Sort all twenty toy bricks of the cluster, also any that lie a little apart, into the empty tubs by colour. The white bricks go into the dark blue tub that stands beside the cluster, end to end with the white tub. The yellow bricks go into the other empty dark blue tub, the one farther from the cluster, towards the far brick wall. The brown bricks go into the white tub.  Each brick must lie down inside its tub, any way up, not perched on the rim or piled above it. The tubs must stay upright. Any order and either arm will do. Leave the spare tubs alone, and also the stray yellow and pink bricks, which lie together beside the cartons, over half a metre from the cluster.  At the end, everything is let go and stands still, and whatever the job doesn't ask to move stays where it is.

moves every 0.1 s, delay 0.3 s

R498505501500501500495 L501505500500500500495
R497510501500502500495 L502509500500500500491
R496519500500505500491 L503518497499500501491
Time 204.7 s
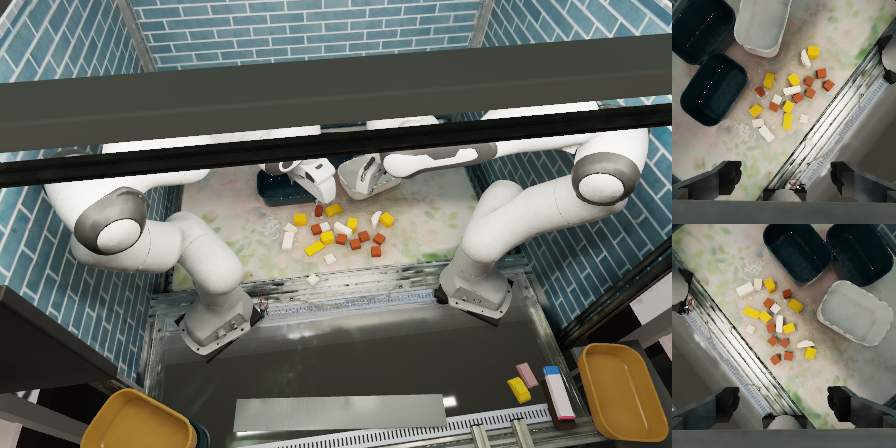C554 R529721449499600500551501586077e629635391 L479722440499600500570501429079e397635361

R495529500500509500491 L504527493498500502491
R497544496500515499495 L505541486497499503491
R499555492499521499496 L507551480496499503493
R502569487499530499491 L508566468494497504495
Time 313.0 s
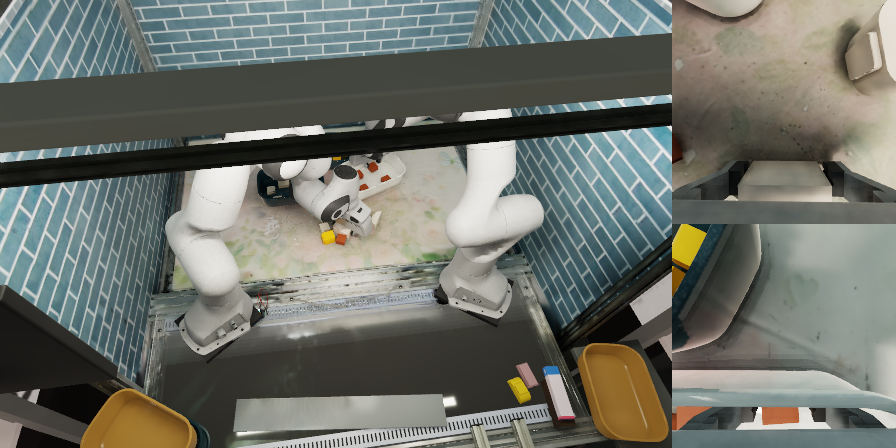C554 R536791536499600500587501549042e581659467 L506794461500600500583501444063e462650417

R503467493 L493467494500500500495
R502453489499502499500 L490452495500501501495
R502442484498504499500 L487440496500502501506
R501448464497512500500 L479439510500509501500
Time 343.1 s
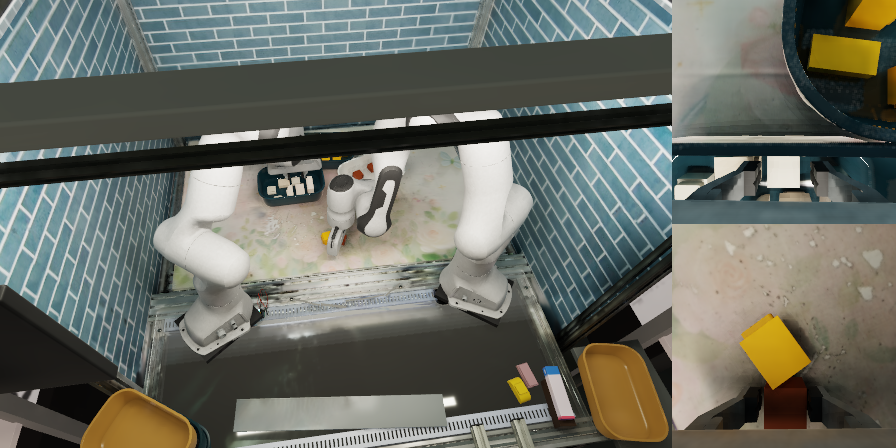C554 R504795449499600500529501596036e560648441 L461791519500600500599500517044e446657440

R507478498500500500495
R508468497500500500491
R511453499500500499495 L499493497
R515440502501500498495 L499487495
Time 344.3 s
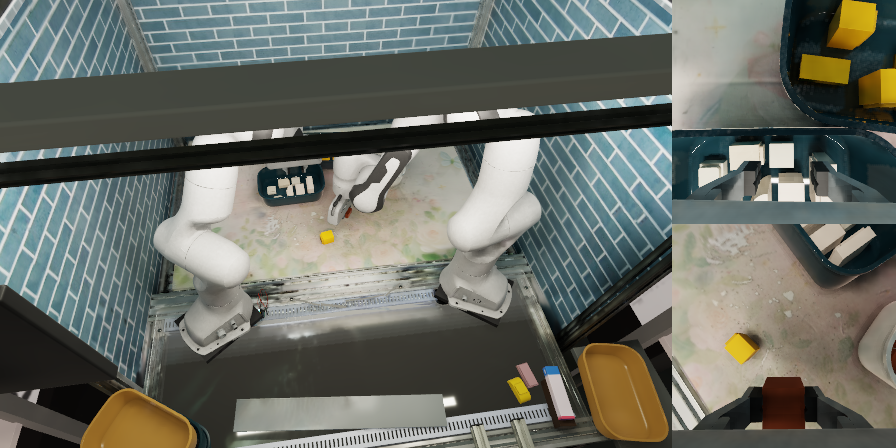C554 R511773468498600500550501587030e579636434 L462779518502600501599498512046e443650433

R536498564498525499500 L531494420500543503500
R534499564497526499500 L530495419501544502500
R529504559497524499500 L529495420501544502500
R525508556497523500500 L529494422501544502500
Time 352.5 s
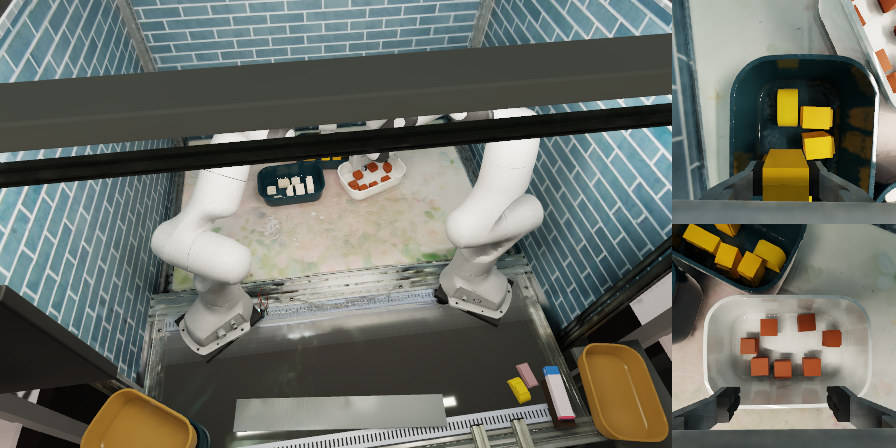C554 R535768512500600501588499548076e585638442 L489776556496600504506504400031e447677452

R498503502 L503497501497502495500
R497502502 L502499501497502496500
R498501503 L501501501498501497500
R498500503 L500502500
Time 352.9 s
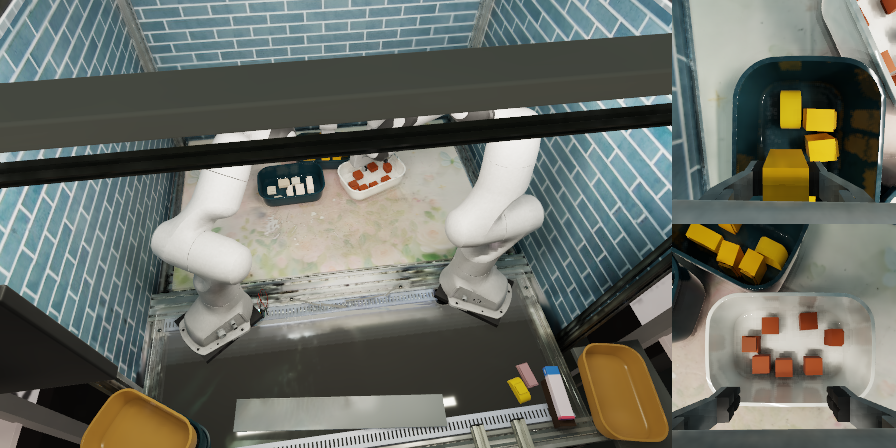C554 R535768511499600500587501549076e586638443 L490775556497600502505502400031e447679453

R498500503 L500502500
hold
hold
hold
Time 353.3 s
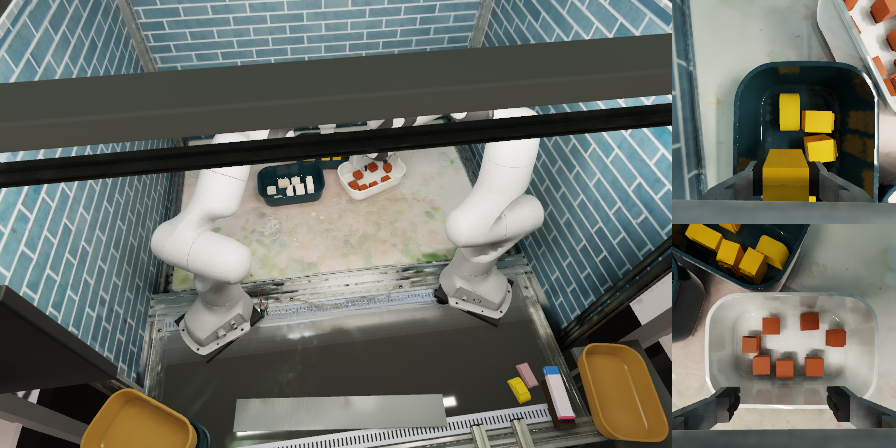C554 R535768512499600499587501549076e586638443 L490775556500600500504500400031e447679454

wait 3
L501509503
L503518506
L503527507
L503534506
L502535505
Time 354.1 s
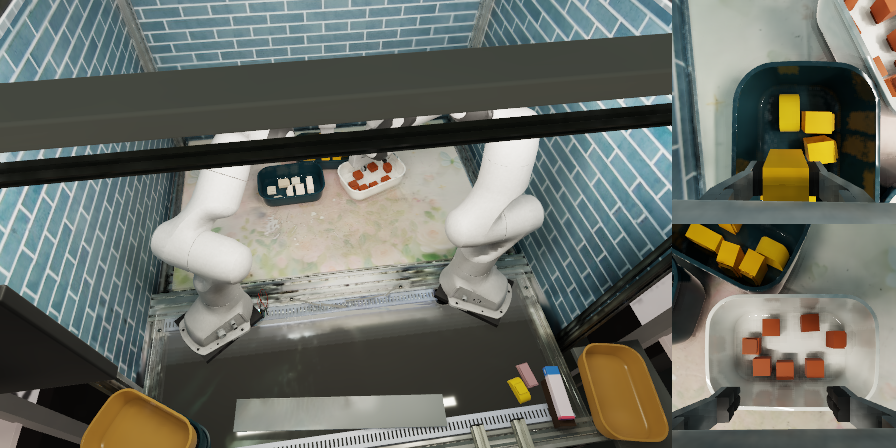C554 R534769512499600499587501549076e586639444 L490776556500600500504500400031e447681454

L502532504
L502523504
L502515504
L502507504
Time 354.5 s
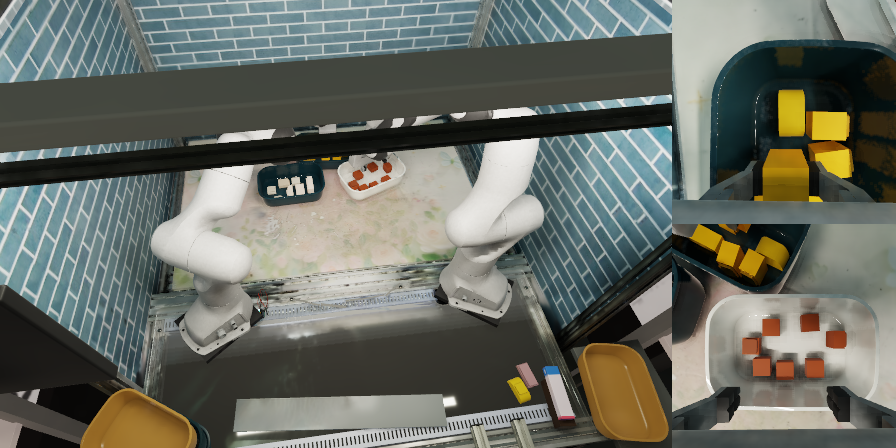C554 R534769512499600499587501549076e586639444 L490786557500600499505499400031e447687456

L502502504
L501497502502501500514
L500495500502501500513
L499490498502501500511
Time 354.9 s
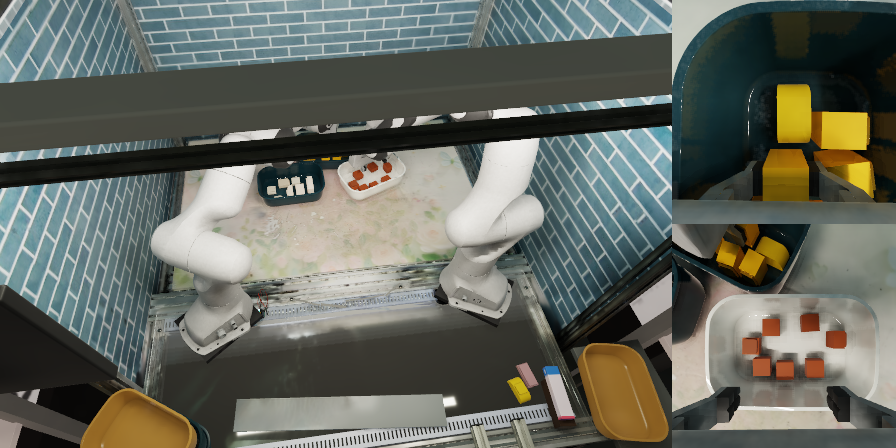C554 R534769512499600499587501549076e586639444 L490789557500600499505499400031e448690457

L498485495
L497476493
L497468491
L496456489500500501535
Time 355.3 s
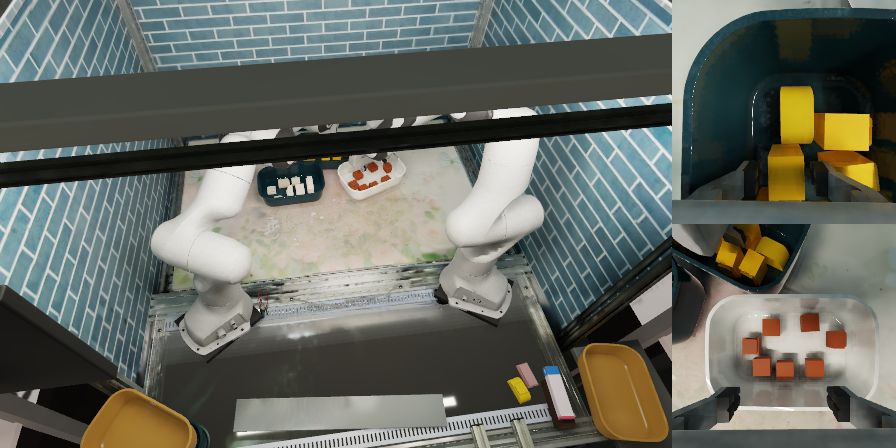C554 R534769512499600499587501549076e586639444 L491788558501600500504500400044e448689457

L494447486499500501535
L494435485498500502523
L494426485
L495439488
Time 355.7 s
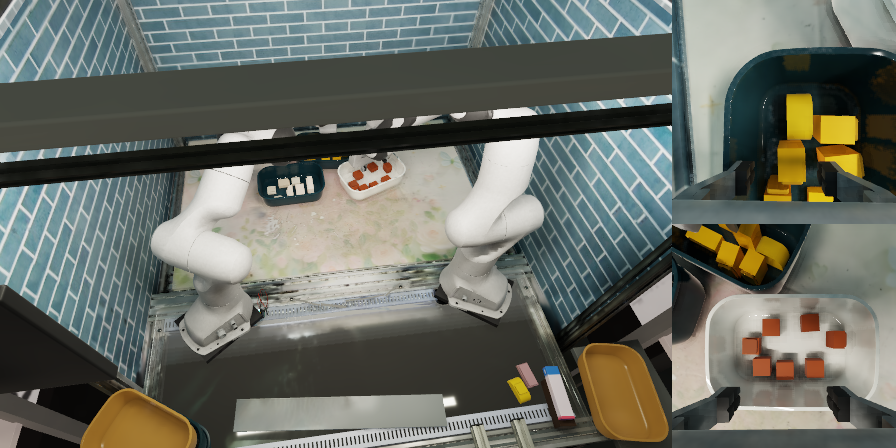C554 R534769512499600499587501549076e586639444 L491779559501600502504502400077e447684455

L497456491
L497479491
L498496491
L498504492
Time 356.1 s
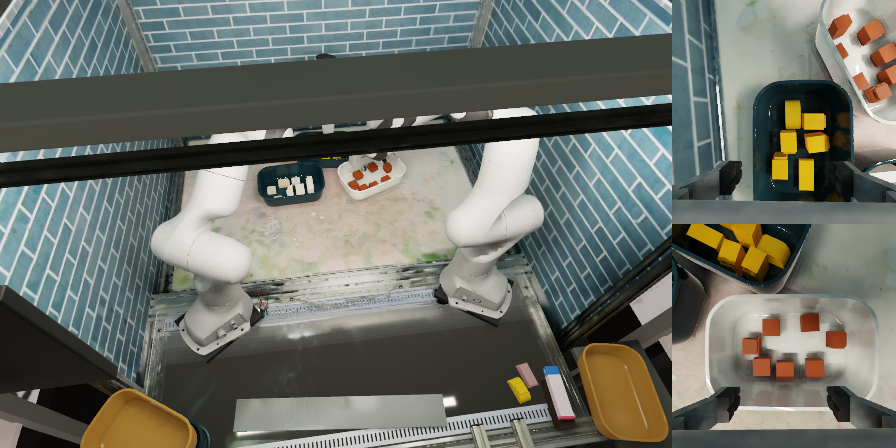C554 R534769512499600499587501549076e586639444 L491759559501600502504502400079e446676452

L498504492
L498503493
L499501495
L499498497
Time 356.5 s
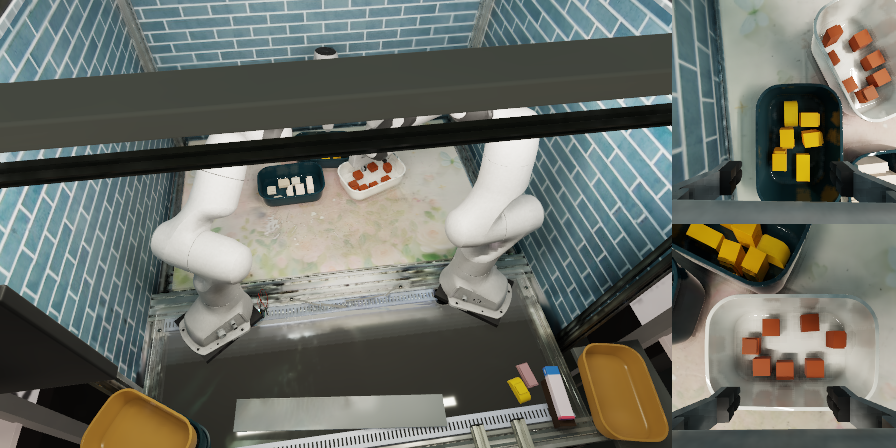C554 R534769512499600499587501549076e586639444 L491757558500600501504501400079e446674451

L499496498
L498496499
L498496499
L498497499
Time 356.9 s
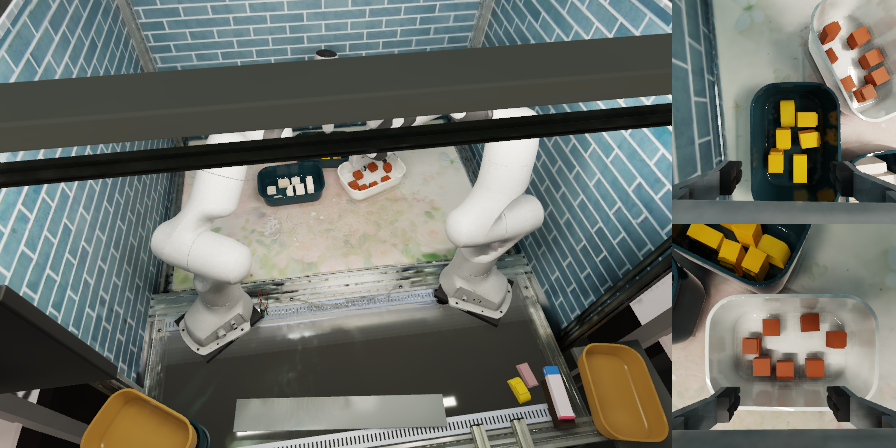C554 R534769512499600499587501549076e585639444 L491759557500600500504500400079e446673451

hold
hold
hold
hold
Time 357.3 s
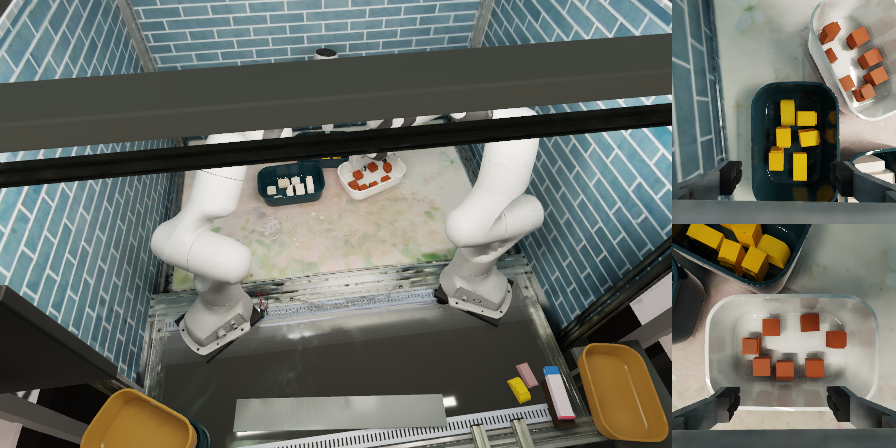C554 R534769512499600499587501549076e586639444 L490757557500600500504500400079e446673451

hold
hold
hold
hold
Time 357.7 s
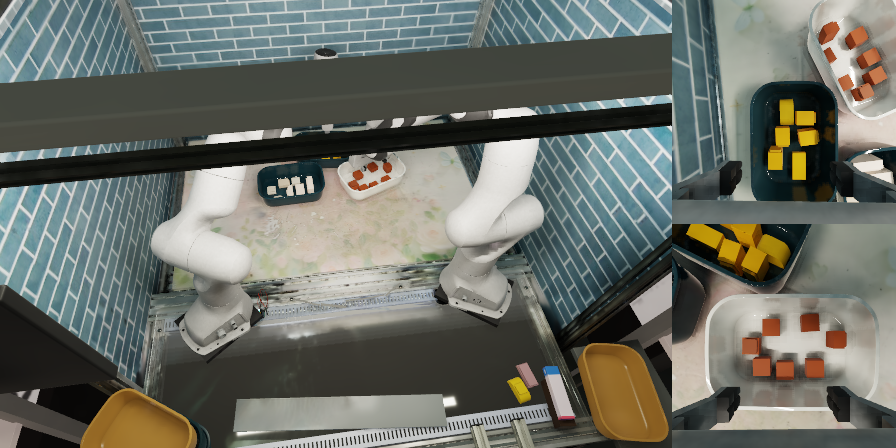C554 R534769512499600499587501549076e586639444 L490757557500600500504500400079e446672450

hold
hold
hold
hold
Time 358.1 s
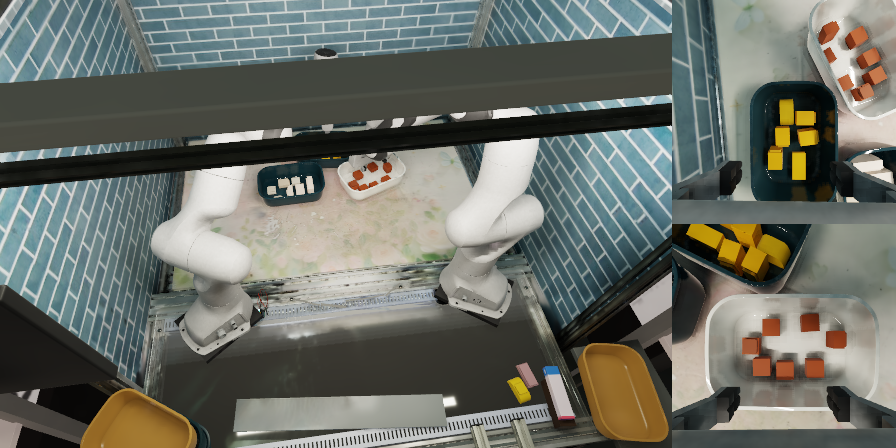C554 R534769512499600499587501549076e586639444 L490757557500600500504500400079e446672450

hold
hold
hold
hold
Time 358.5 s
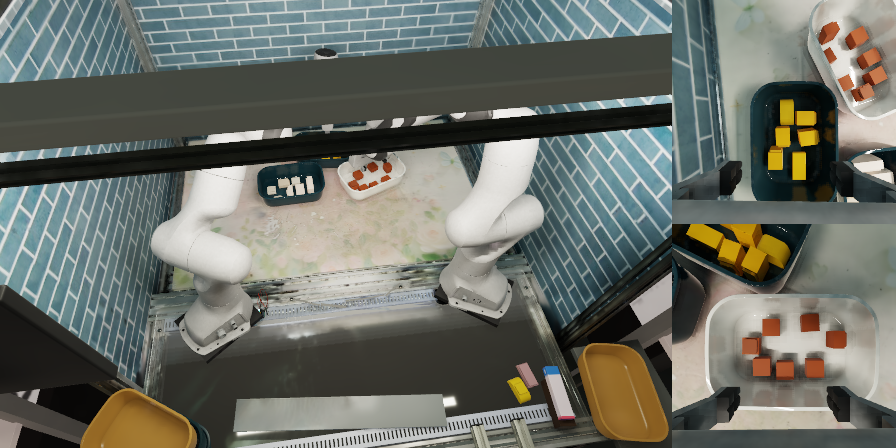C554 R534769512499600499587501549076e586639444 L490757557500600500504500400079e446672450

hold
hold
hold
hold
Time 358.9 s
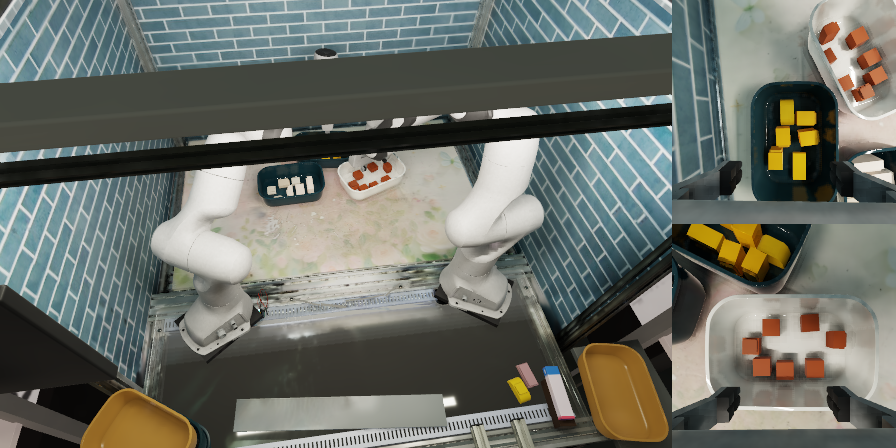C554 R534768512499600499587501549076e586639443 L491757557500600500504500400079e446672450

done
